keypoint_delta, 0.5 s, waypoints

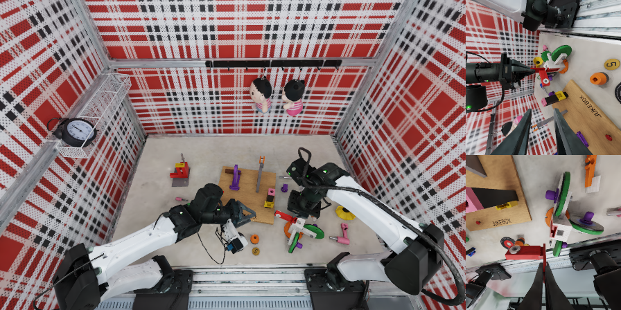R 224 704 308, -12 99 -3, 92 10 -37, 4. L 54 668 283, 88 46 13, -44 89 -14, 35. Camera 880, 0 77 64, 100 0 0

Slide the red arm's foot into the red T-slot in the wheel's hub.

R507505507531505508521501507 L497506499498501492497511491
